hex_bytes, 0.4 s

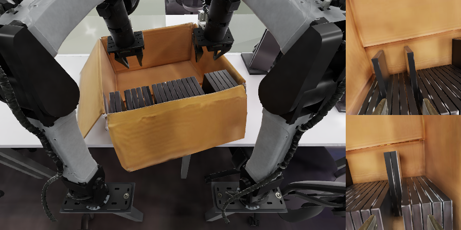R 106 298 459, -4 97 25, 98 0 18, 57. L -130 311 448, 5 98 19, 99 -8 14, 40. Camera 546, -1 80 60, 100 1 0

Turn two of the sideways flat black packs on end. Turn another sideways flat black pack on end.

91772AA8D82571D77C647838895A70842672770937
